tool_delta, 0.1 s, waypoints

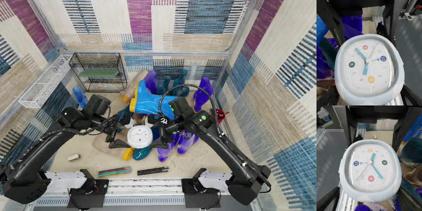R -28 537 274, -83 55 -9, -8 4 100, 92. L -121 538 274, 79 61 -7, -7 -3 -100, 90. Camera 868, 0 77 64, 100 -1 0

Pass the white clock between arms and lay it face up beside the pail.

R507506507499502497501 L504497500503501502490
